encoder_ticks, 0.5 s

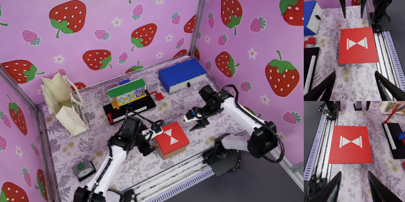R joints 3 60 48 -70 -44 -84, 163 -178 164, 6 70 -71, 100 -2 6, 58. L joints -45 70 55 -40 28 40, 165 31 178, 3 -68 -73, -100 4 -7, 89. Camera -185 196 1096, 50 -24 -83, -43 -90 -1
2087,2732,2593,1253,1542,1094,58,1538,2850,2675,1591,2363,2507,89

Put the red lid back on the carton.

2074,2737,2606,1186,1558,1081,58,1549,2852,2677,1508,2356,2511,90
